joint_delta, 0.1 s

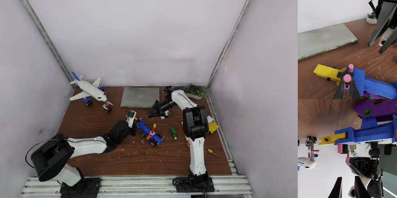R joints 13 126 104 -74 -62 85, 363 -67 146, -25 84 -49, -96 -27 2, 21. L joints -48 90 37 29 -17 -8, 327 22 128, 81 -44 -39, -47 -88 1, 10. Camera -120 -53 896, 63 -1 -78, -1 -100 1

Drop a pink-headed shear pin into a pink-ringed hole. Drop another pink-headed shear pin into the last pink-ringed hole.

R500500500500500500501 L500515488531499504490
